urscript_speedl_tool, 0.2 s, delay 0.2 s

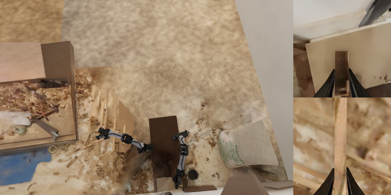R -508 2385 326, -30 94 -15, -42 1 91, 25. L 337 2404 -182, -10 88 -47, -98 -1 19, 29. Camera 2440, 0 94 33, 100 0 0

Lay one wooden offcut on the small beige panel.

speedl(in_tool([0.055, -0.022, 0.003, 0.05, -0.06, -0.16]), a=5) # right
rq_move(255) # right
speedl(in_tool([0.002, 0.000, 0.000, 0.00, 0.00, 0.00]), a=5) # left
rq_move(109) # left
